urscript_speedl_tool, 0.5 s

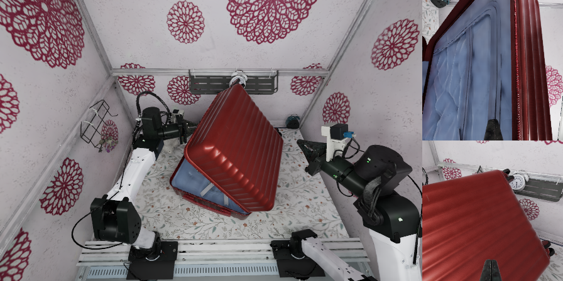R 275 405 337, -49 15 86, 87 2 49, 0. L -40 494 495, 95 7 31, 6 -100 5, 0. Camera 891, 1 76 65, 100 -1 0

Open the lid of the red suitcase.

speedl(in_tool([-0.002, 0.003, 0.001, -0.01, -0.01, 0.00]), a=5) # right
rq_move(255) # right
speedl(in_tool([-0.071, 0.084, 0.079, 0.01, -0.08, 0.00]), a=5) # left
rq_move(255) # left
